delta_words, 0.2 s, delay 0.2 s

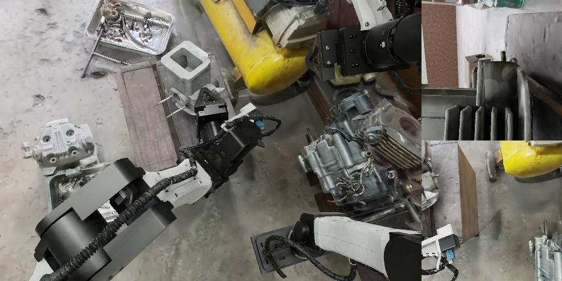R 262 398 307, -13 89 44, 97 2 25, 94. L 70 632 334, -16 30 94, 13 95 -28, 55. Camera 1025, 12 93 35, 99 -13 0

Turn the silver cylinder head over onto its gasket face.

R right 0 L left 22 down 24 near 8 tipaway 2 ccw 6 tipleft 5 close 37
